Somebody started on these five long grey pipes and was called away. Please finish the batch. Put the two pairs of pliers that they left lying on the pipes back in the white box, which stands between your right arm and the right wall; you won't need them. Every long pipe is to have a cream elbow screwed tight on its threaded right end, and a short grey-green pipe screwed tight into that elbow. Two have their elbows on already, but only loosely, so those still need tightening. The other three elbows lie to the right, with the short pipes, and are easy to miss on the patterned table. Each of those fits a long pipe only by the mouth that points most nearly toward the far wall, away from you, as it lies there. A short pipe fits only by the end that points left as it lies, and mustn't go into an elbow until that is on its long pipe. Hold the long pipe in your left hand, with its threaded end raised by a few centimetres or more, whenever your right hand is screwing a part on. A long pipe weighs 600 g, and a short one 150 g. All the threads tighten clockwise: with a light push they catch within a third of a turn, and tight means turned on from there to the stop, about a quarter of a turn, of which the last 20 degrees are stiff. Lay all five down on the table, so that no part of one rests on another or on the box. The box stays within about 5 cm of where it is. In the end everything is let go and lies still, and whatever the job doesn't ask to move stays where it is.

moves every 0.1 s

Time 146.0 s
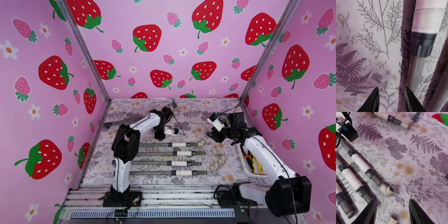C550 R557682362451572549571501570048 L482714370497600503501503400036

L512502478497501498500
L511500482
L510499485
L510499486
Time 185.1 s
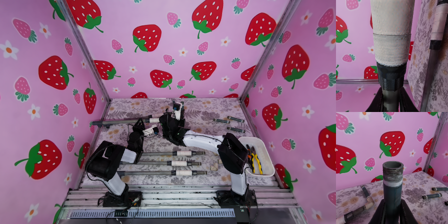C550 R517661389543506590590496457021 L452685388497503600503600497022

R501499499500501501522 L499503500
R501499500500501501519 L499503500
R499502500
R498509501 L501493500503500496490
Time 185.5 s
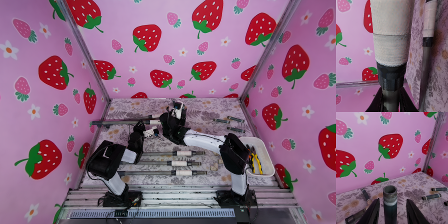C550 R518658389545505589589499455040 L452688388497508600497600492022

R498511501 L501489501504500495490
R497511501499490498526 L500489501504500495490
R497510502499482499526 L500489501504500496490
R496508502499474500515 L500489501504500497490
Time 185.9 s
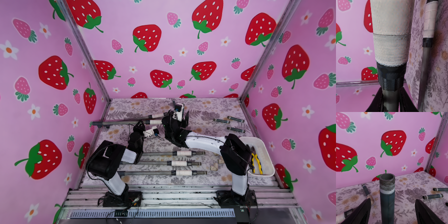C550 R519663388538507592593495462066 L452688388497508600499600492022

R494496504501471503500 L501489501504500498490
R491490504502468504500 L501489501504500498490
R488492503502467503500 L500489501504500499490
R485497503502466502500 L500490501504500499490
